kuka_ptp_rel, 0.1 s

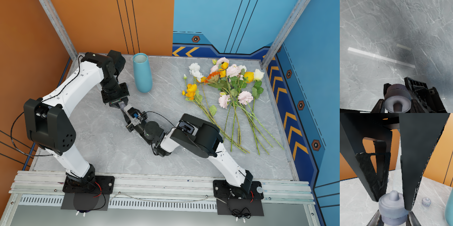R joints 63 134 62 80 18 -9, 297 181 120, 69 71 14, 70 -70 12, 25. L joints -17 98 89 -78 8 -39, 299 188 152, 0 -14 -99, 37 -92 13, 29. Camera -139 -12 837, 51 0 -86, 3 -100 2

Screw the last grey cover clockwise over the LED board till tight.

R: GRIP(0.0)
L: PTP_REL {A1 0.12, A2 0.08, A3 0.07, A4 -0.05, A5 0.08, A6 8.72}
L: GRIP(24.0)
